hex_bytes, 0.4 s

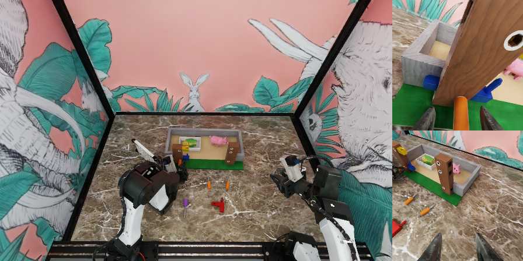R 320 692 349, -45 51 74, 86 0 52, 42. L -81 844 479, 14 26 96, 92 -39 -3, 54. Camera 884, 0 77 64, 100 -1 0

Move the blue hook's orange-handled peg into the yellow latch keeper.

80080080080080080087D7F281F7F47EE809808652
